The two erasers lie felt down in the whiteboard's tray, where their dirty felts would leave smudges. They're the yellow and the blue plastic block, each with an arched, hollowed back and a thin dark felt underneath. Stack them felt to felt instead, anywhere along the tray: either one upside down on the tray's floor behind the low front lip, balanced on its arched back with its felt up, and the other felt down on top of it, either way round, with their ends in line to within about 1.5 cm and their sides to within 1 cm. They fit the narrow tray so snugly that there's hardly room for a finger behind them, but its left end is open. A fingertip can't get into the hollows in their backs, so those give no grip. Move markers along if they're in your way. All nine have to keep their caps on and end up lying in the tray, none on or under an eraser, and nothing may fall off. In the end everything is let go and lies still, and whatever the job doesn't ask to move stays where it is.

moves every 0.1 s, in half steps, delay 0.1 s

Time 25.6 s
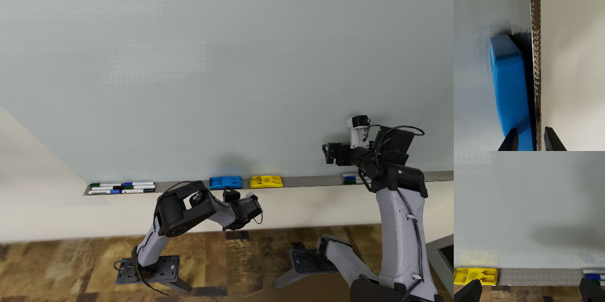C551 R591627359496553584600500505092 L498702357480538590496592460025

L501450520527490496500
L501446518529488495500
L501442516532488493500
L499438516532488493500
L499438516532488491500
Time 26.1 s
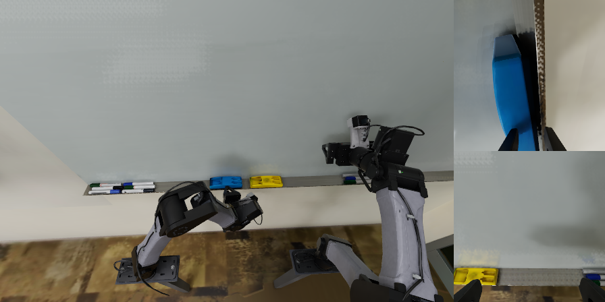C551 R591627359496553584600500505092 L498700357479533592493593464025

L498442514530488491500
L498456510522490491500
L497474508512492492500
L495482503507494495500
L495482503505496495500
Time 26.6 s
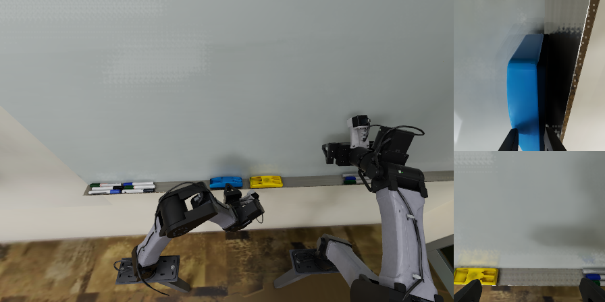C551 R591627359496553584600500505092 L499696358477526594496596472025

L497482504505496495500
L495482503505496497500
L495482505505496497500
L497482504505496497500
L497484504505496497500
L497484504505496497500
L497484504505496497500
L497484504
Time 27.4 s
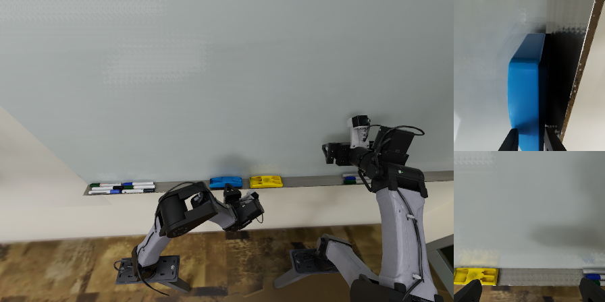C551 R591627359496553584600500505092 L498696358477526594497596473025

L500484502
L502486502
L504490501
L504494501
L504498499
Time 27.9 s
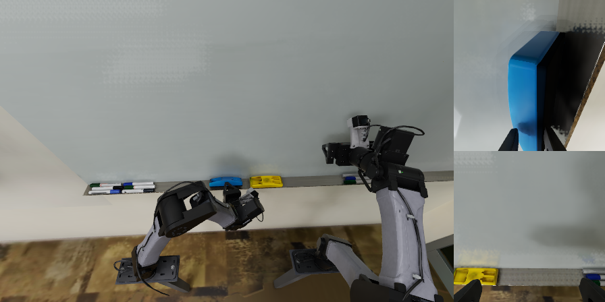C551 R591627359496553584600500505092 L498695359475524594498597474025

hold
hold
L502502500500502500514
L502504502498502500514
L500508502496502499507
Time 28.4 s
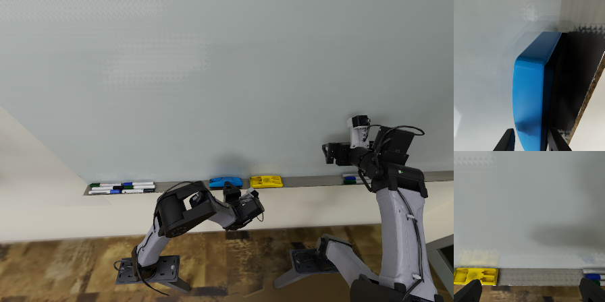C551 R591627359496553584600500505092 L498694359475524594498597475035

L499514504492502499500
L497514506492502501500
L497516508490502500500
L499516508490504500500
L503514509492504499500
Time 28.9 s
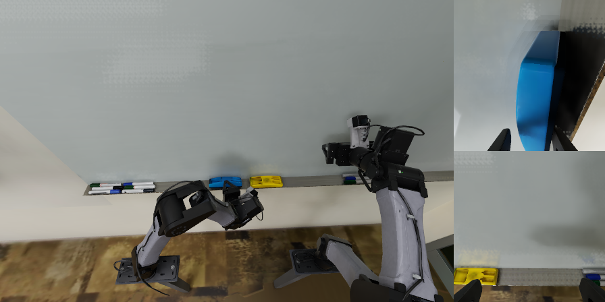C551 R591627359496553584600500505092 L497695360474525593499596474038

L503512507492504499500
L503510505494504501500
L506510503494504501500
L506508503494504501500
L506508503494504501500
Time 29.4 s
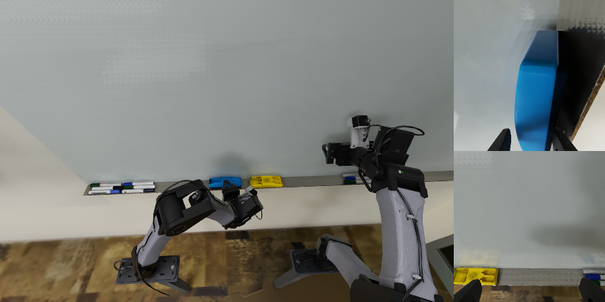C551 R591627359496553584600500505092 L497695360474526593499596472038

L506508503496504501500
L504506501
L504504501
hold
hold
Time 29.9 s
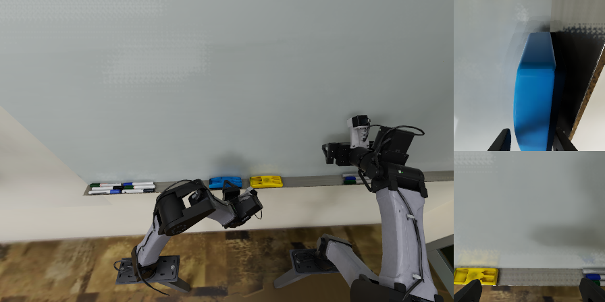C551 R591627359496553584600500505092 L497696361475528593497595470038

hold
hold
hold
hold
hold
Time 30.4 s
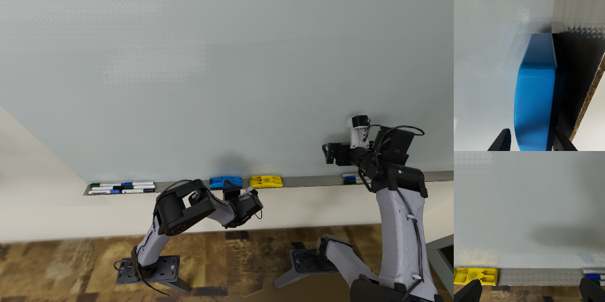C551 R591627359496553584600500505092 L497696361476528593498595470038

L498502498500500500482
L496502497500500500482
L496502497500500500490
L496504497500500502492
L496504497500500502493
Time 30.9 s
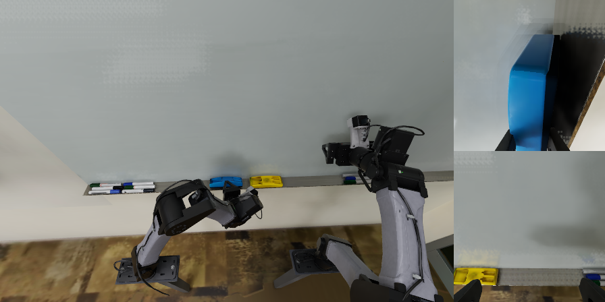C551 R591627359496553584600500505092 L498696361476528593499596471029

L496502497500500502493
L496504497
L496502497
L457500464490488500490
L418498432478476500490
L429480417476468460490
L459464418481466420490
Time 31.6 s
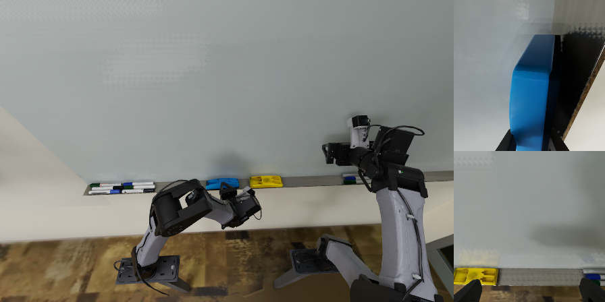C551 R591627359496553584600500505092 L492695357471533590504594467028

L489450423489462395504
L500446429491458387500
L512450443494460388500
L523446461503462387500
L527448482514462383500
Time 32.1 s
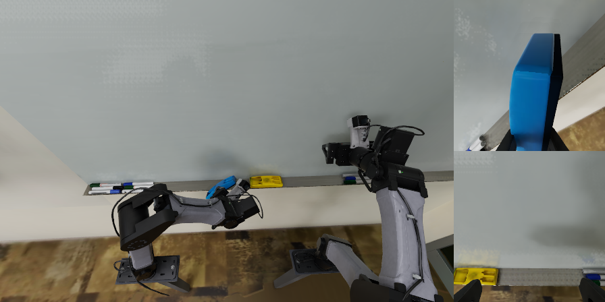C551 R591627359496553584600500505092 L492683347481551584566570472028

L527452496520462380500
L512472500517460385500
L506480501513460387500
L500484498507460388500
L494486497505460387490
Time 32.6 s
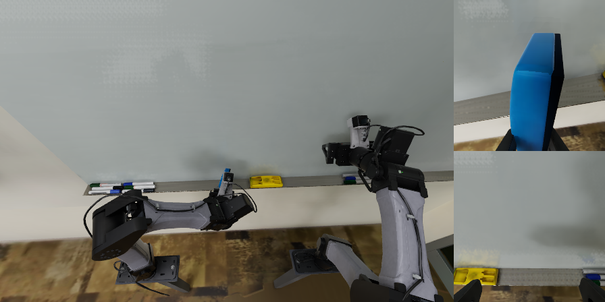C551 R591627359496553584600500505092 L493678345496551586599515496028

L492486501500458389490
L489488502498458390504
L492490501496458390500
L490490500494458390500
L499480504493462383490
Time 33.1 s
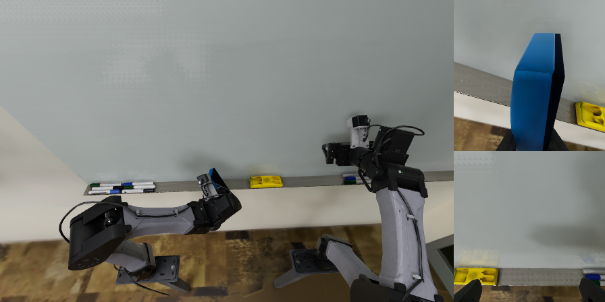C551 R591627359496553584600500505092 L488677345505550586587455521028

L509470508496466380490
L523458520501472370504
L531450532506478365500
L527452543508482366500
L522450550512486366490
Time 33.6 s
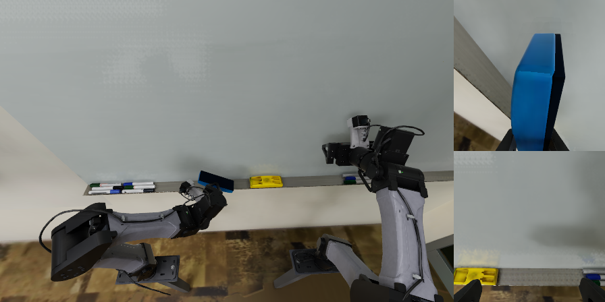C551 R591627359496553584600500505092 L486675347518543588533413536028

L506472550516490393490
L494500548515492419504
L483544532506494466500
L474572520496494499500
L481566505489498514490
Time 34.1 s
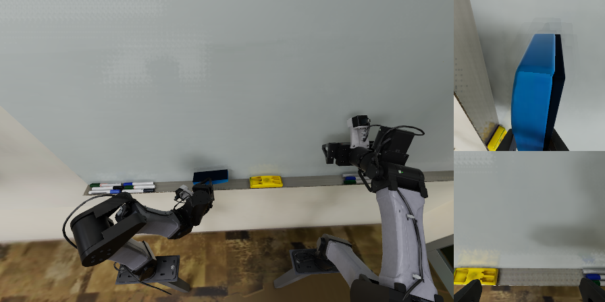C551 R591627359496553584600500505092 L480682355521532592490407535028

L481562493484500522490
L491536492489502516504
L495528495492504513500
L497524495492504511500
L499522496494504511490
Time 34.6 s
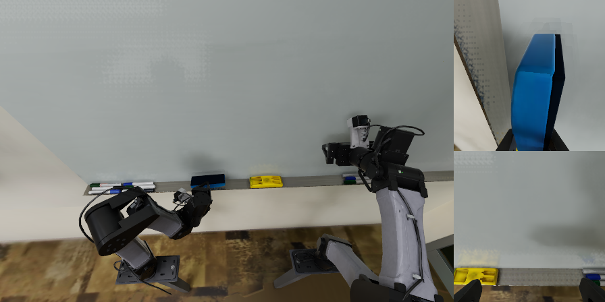C551 R591627359496553584600500505092 L477689355517537591495408539028

L499520496494504509490
L499520496494504509504
L499518496495502507500
L500514498495502505500
L502508498
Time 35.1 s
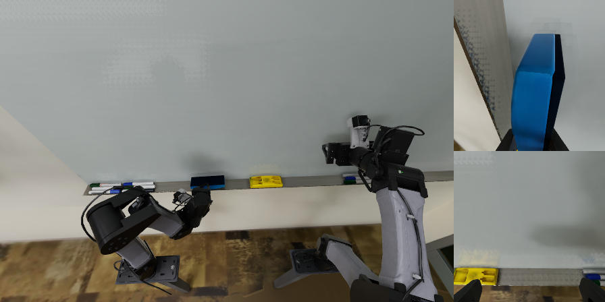C551 R591627359496553584600500505092 L476691355516540590498409540028

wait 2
L504496503
L502496502
L502496502
L502496502
L502496502
L502496502500500498490
L502496502
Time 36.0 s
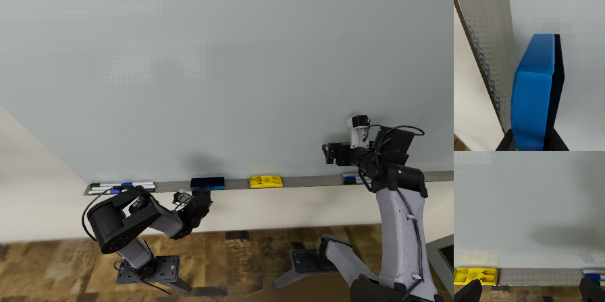C551 R591627359496553584600500505092 L476692354517541590500409542028

L502496502500500498504
L502496502
L504496503502500498490
L502496502
L502496502
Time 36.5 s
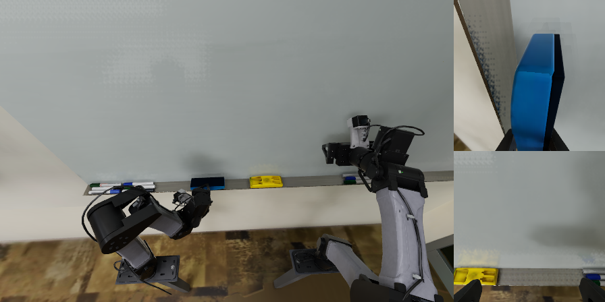C551 R591627359496553584600500505092 L476692355517541589500409542028

L502496502502500498504
L502496502
L501502504500498500490
L503508509498496500490
L502512511498494500504
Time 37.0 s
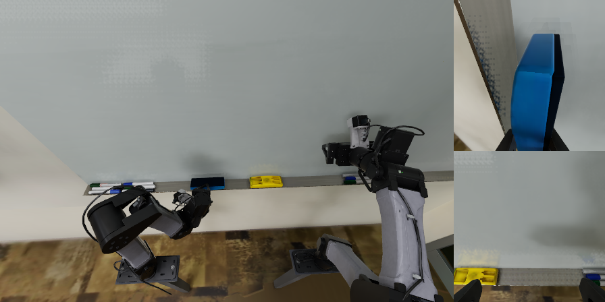C551 R591627359496553584600500505092 L476692355517542589500409542028

L498514510496492499500
L494516509496492499490
L494516509496490499490
L493516507496490499504
L493510505498492498500
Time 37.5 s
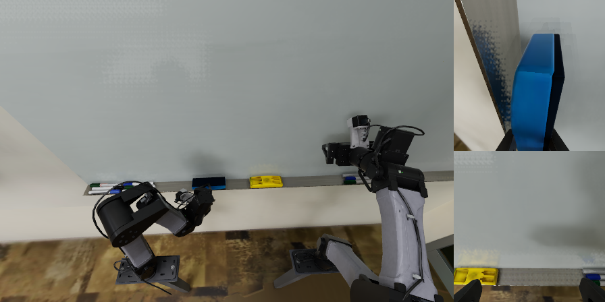C551 R591627359496553584600500505092 L478695357515544589501410544028

L489506502498492498490
L489502502498492498490
L490502500500492498504
L492502501500494500500
L492502501500494500490
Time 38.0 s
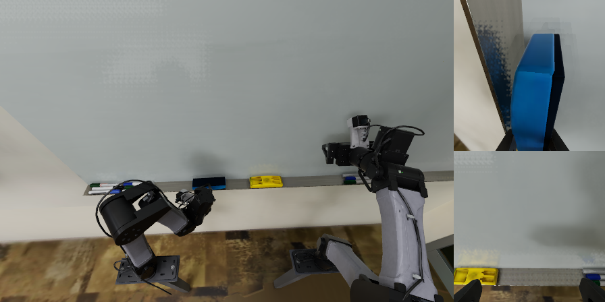C551 R591627359496553584600500505092 L477696357514544589500411545028

L494502499
L496502499500498502504
L496504499
L498504498498500502490
hold
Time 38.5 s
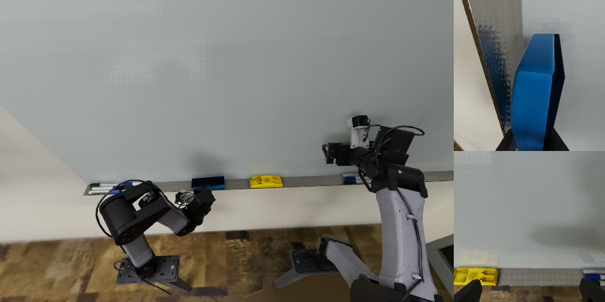C551 R591627359496553584600500505092 L476696357512544589498410544028

L500502500498500502504
hold
L502498500500500500490
hold
L499498504500502498504
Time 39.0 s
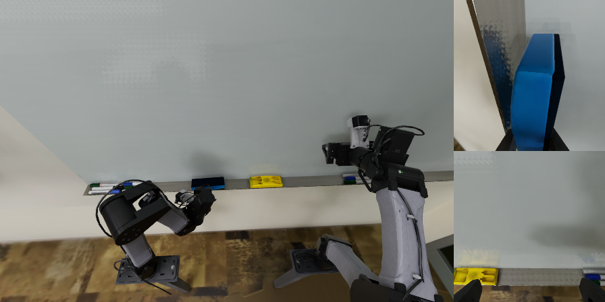C551 R591627359496553584600500505092 L476696357512545589499411545028

L499500508499504496500
L498500512499508496500
L502500512497510493490
L500500500500500500490
L500500500500500500504
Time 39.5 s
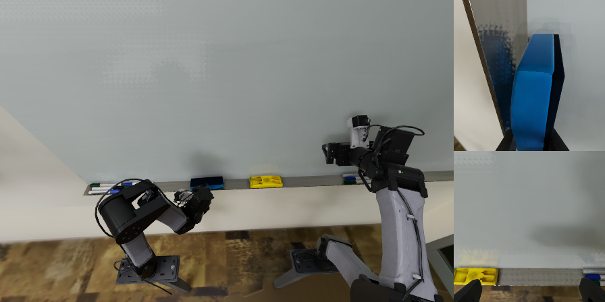C551 R591627359496553584600500505092 L475697358512546588498412547028

hold
hold
L500494500504498501514
L502488498508496503513
L502482498512494504509
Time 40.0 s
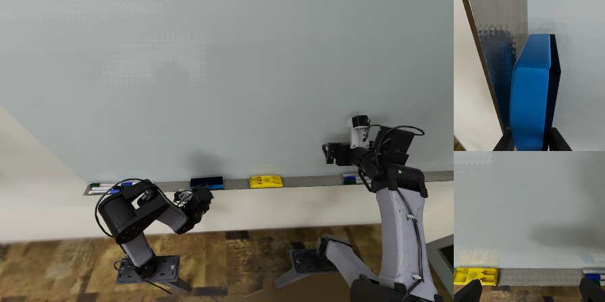C551 R591627359496553584600500505092 L474697359511546588498412547036

L504478499514494502500
L508478491514494502500
L511478486514492502500
L510482488512494500500
L508484487510494502500
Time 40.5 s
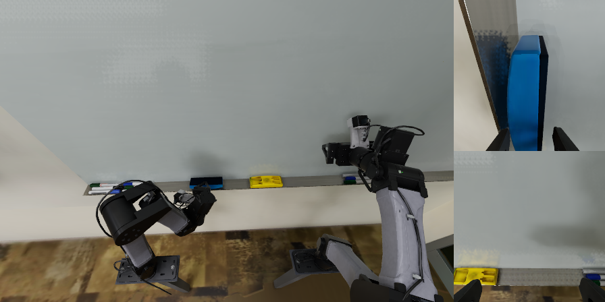C551 R591627359496553584600500505092 L474695357505542591500409542040

L504486488510494504500
L507488485507496505500
L505494483507498507500
L503498482505498509500
L501502480502498511500
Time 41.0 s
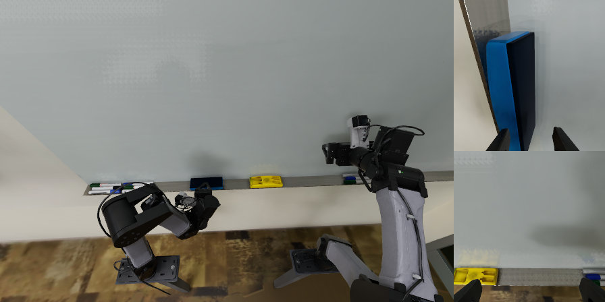C551 R591627359496553584600500505092 L475692355501537593501407537040

L501504484500500510500
L498506488499500508500
L497506491499500506500
L499506492
L501508492
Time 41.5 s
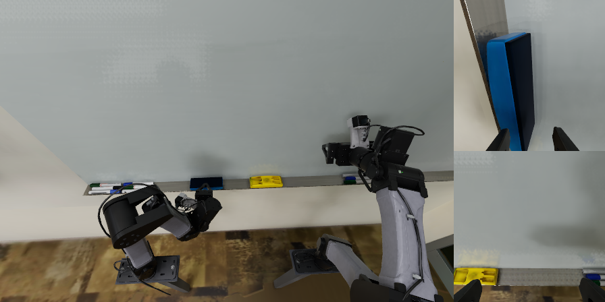C551 R591627359496553584600500505092 L475692354499535594503406535040

L503508492497502504500
L501508494497502504500
L499508496
L498506498
L498506498
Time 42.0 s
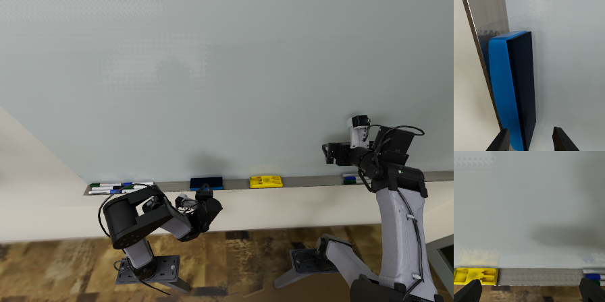C551 R591627359496553584600500505092 L476692353499535594504406535040

L498504498
L498504498
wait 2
L499504504496502499500
L498508510494504499500
L498508514492506499500
L501508516492510497500
L501504520494510497500
L503502519496510497500
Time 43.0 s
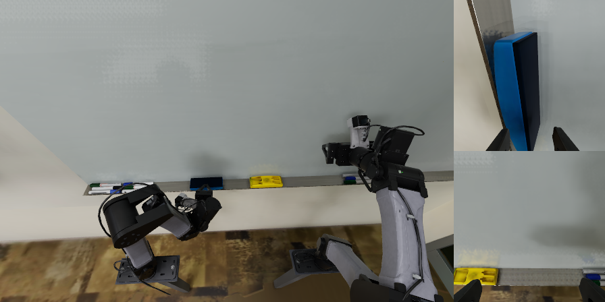C551 R591627359496553584600500505092 L475694354500538593504408538040

L505498519496512497500
L507496521497512495500
L507492521499512494500
L508488524501514492500
L510486524501514492500
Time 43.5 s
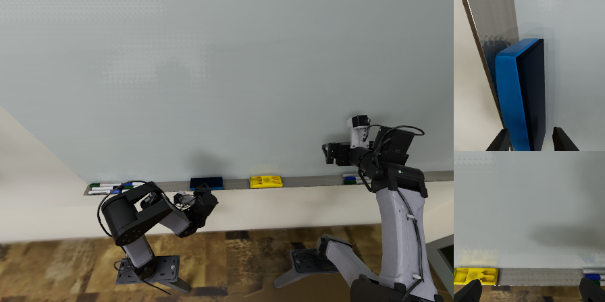C551 R591627359496553584600500505092 L474696356503542591506409542041

L511486522501514492500
L511486522501514492500
L510484524504516490500
L510482524504514490500
L510480524504516488500
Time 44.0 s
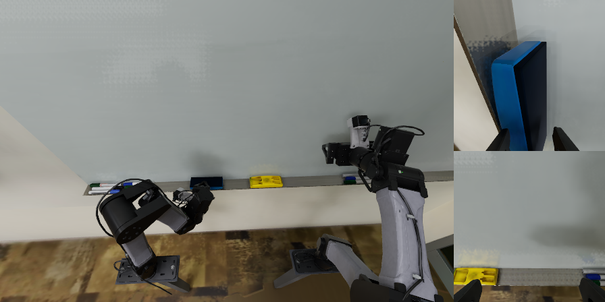C551 R591627359496553584600500505092 L473696359507544589506410544041

L510482524504518490500
L500500500500500500500
L500500500500500500500
hold
L495496505
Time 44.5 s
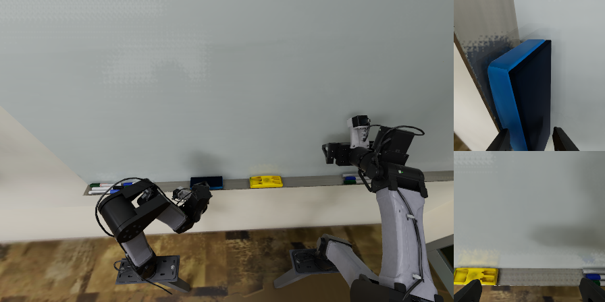C551 R591627359496553584600500505092 L473697359510547588507412546041

L497496506
L497496506
R538494504509520459460 L448532445472498536500
R576486507520542418460 L397570386441498573500
R552518494517540397460 L389528374444528606500
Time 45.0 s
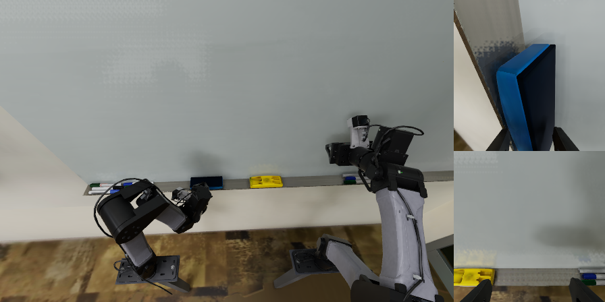C551 R592627359502553585600493503063 L471699357507551585512415550040

R521542481514534395472 L392484383455558624500
R477562478508520406482 L399440410467580626500
R455570478506512416500 L409424428473592625500
R434576483504504426500 L430420444478594608500
R419584485503496434500 L455410456481596588500
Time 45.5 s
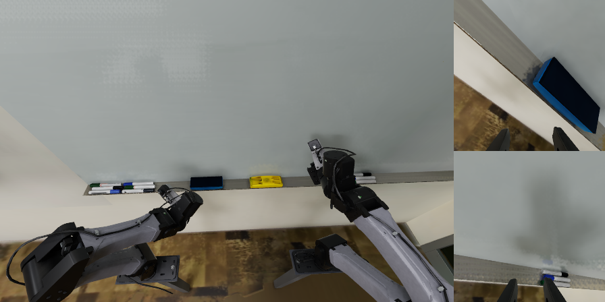C551 R581645356525542587579440507026 L456688341497565576573449546040

R407590488502490438500 L474396475488596561500
R396602493498486437500 L486390486493596541500
R378592504506480442500 L478382496500592535500
R364574516515476448500 L475374502509590530500
R385572521522476451500 L460366508517582533500
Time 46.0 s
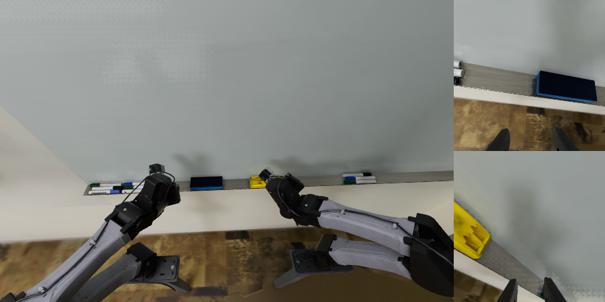C551 R554670354522540589542414528026 L445665341508567574597477510040

R407574523526478452500 L450360510523574534500
R462590508512486451500 L430358517525552535500
R497598493498490451500 L413362526525534533500
R521568483491498466500 L415388526519508521500
R534550477488502474500 L419406525518490511500
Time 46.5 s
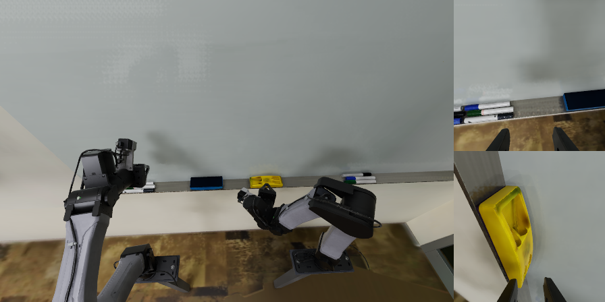C551 R541693356519534592505406534026 L422639346506561579600497495040

R530524481493504483500 L453432514518486503500
R527518482494504485500 L474450510517486497500
R523516484496504487500 L491456505517492497500
R521512485498504489500 L495458505517494497500
R518510487498502489500 L497456506516496499500
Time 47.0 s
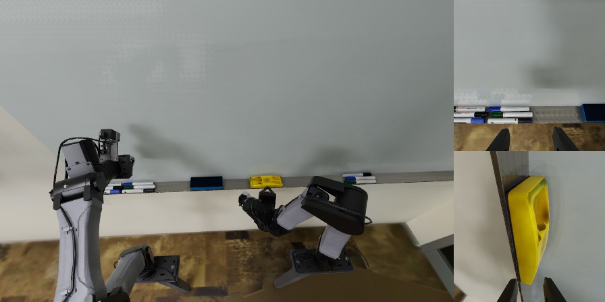C551 R543696355521536591500407537026 L414634349498561579600499504040

R518510487497502491500 L497458506516498501500
R518508489499502492500 L499458506516500501500
R515506492499504494500 L499458506516500501500
R511500498 L501462506516500501500
R506498499 L501470504514502500500
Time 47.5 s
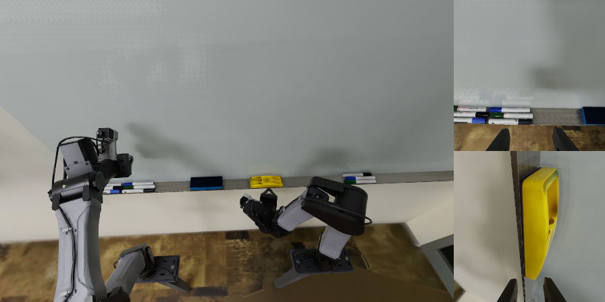C551 R545698353522537590497408539026 L413632349496560580600498506040

L503478505512504502500
L503484505508504501500
R497498504 L505492505
R495498503 L504498503
R495498503
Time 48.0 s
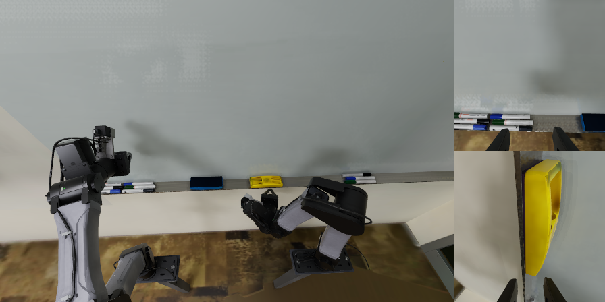C551 R546698353524537590496408539026 L413629350496555583600498506041

R495498503
R495498503
R495498503
R495498503
R495498503
R496498501
hold
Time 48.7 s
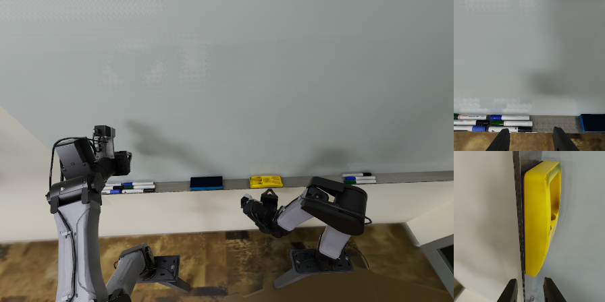C551 R545698353524537590497408539026 L413629350497555584600498505041

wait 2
R499508508
R496514512
R495518515
R493514517
R495510519
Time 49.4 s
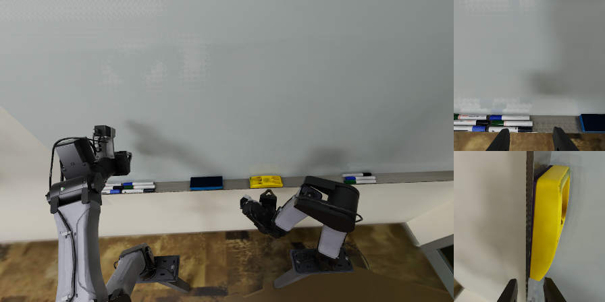C551 R545700353524536590495408539026 L413629350497555584600498505041

R495510519
R495512519
R493512517
R494508513
R492504509
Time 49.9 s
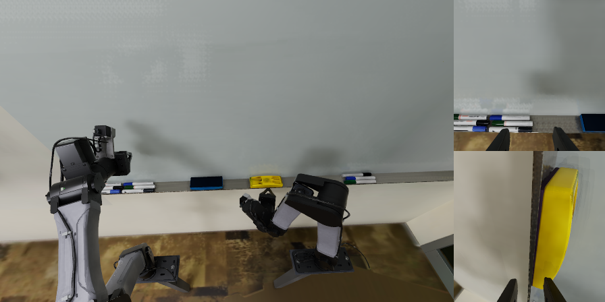C551 R545702356525535590496407537026 L413629350497555584600498505041

R495502505497496504500
R497504506
R497504506496496501500
R497506504
R498506500
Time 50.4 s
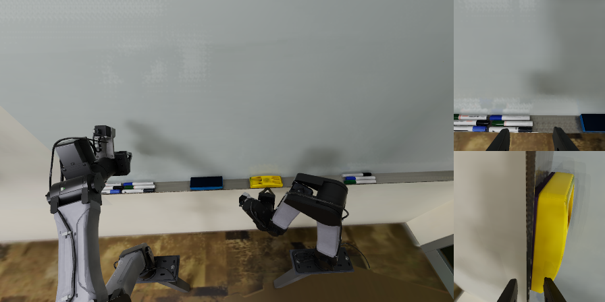C551 R544702357524535590496407537026 L413629350497555584600498505041

R498504498
hold
hold
hold
hold
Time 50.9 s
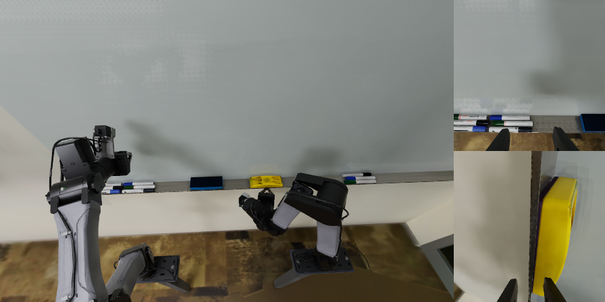C551 R544703357523537590496408538026 L413629350497555584600498505041

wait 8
R502500502
R501500506
R501500508498498502500
R500498512
R498498512
R494496513
R492496513
R492496513499496504500
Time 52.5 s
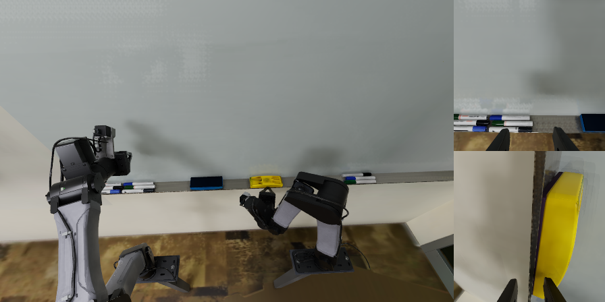C551 R545703358523538590496408540026 L413629350497555584600498505041

R491496515499494504500
R491496515499494504500
R491496515499494504500
R492496513499494504500
R492496513499494504500
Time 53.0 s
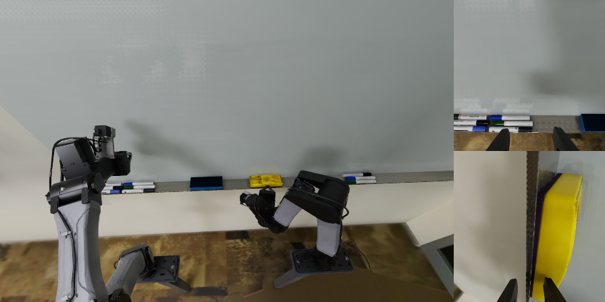C551 R545703360522539590495409540026 L413629350497555584600498505041

R491496515499496506500
R500500500500500500500
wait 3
R499498504
R499496506
R498488510506500501500
R498480512508502499500
R497474516512502500500
